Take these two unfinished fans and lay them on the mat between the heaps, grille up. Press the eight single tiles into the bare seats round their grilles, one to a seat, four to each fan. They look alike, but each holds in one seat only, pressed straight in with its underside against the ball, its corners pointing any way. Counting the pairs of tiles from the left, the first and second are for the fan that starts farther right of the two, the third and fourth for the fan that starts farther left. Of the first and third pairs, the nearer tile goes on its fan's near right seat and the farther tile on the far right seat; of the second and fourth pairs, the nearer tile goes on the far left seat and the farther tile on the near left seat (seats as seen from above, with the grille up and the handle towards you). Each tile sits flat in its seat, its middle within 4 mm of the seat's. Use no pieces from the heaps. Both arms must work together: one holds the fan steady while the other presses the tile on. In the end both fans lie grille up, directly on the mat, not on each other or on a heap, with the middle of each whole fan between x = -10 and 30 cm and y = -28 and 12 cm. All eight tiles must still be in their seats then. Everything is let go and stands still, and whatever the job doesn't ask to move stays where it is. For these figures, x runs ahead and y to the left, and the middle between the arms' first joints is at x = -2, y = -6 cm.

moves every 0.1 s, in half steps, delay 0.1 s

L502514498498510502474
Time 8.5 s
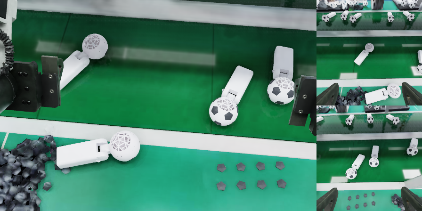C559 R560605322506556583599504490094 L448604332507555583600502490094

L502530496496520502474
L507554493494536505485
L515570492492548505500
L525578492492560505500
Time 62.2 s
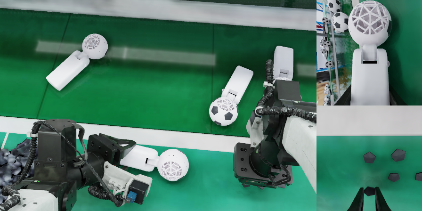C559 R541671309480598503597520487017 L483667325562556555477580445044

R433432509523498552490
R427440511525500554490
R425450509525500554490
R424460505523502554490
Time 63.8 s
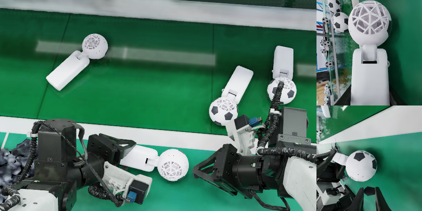C559 R516665311428564526562577484018 L483667325562556555477580444044

R487472507515494507490
R489476507515494505490
R493480507512496503490
R496490504508496501490
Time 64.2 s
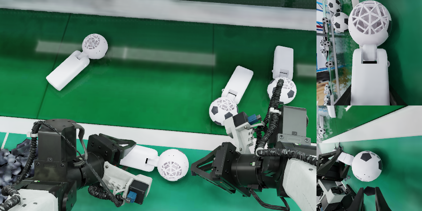C559 R515662312426561528560579489018 L483667325562556555477580444044

hold
hold
hold
hold
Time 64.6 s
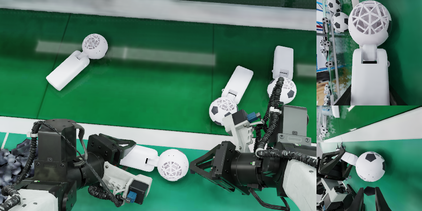C559 R514662312425560528560579491018 L483667325562556555477580444044

R499506506498500500490
R495510511496498500490
R495510511
R495512515494500501490
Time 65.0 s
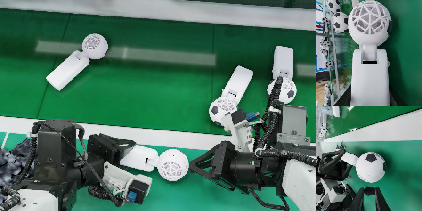C559 R514663313425560527560579491018 L483667325562556555477580444044

R496508520494500501490
R496508522
R496506520496500500490
R496502520
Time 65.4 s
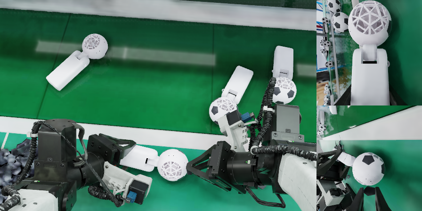C559 R513665313424560525560579491018 L483667325562556555477580444044

R496500520498500500490
R496502518
R500500518
R500498516
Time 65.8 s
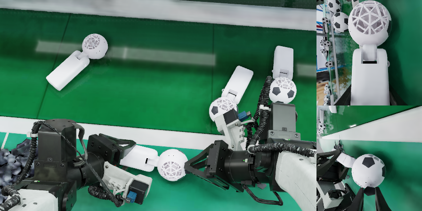C559 R512665314424560524560579492017 L483667325562556555477580444044

R502498516
R502498516
R501498514
R501498512
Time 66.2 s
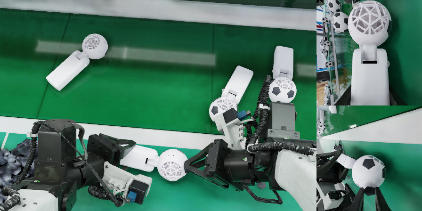C559 R512665315424560524560579491017 L483667325562556555477580444044

R501500506
hold
hold
hold
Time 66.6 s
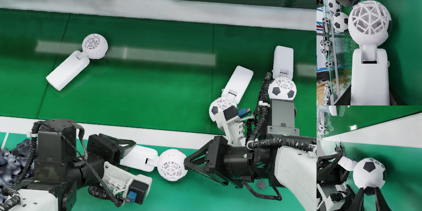C559 R512665316424560524560580490017 L483667325562556555477580444044

hold
R498502502502498500490
R496504502
R492506505504496500490
R490510503504494500490
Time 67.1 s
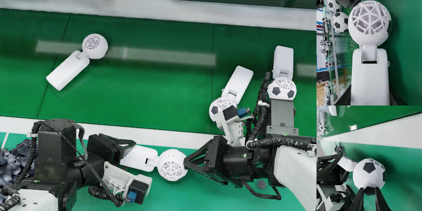C559 R511665316424560524560580491017 L483667325562556555477580444044

R492508501
R496506500
hold
hold
